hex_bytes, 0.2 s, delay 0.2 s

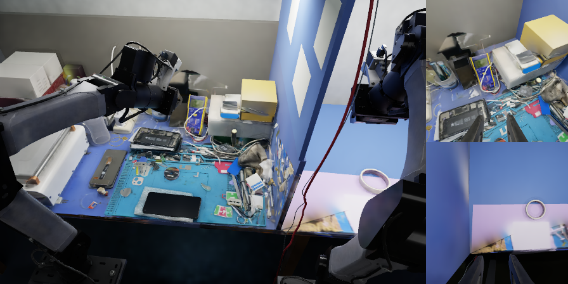R 325 393 488, 5 87 49, 99 1 -11, 31. L -106 452 647, 41 56 72, 86 3 -51, 28. Camera 709, 0 69 72, 100 0 0

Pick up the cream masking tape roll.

73697C98A7658878D0AD2718A4F68E66377F977B30
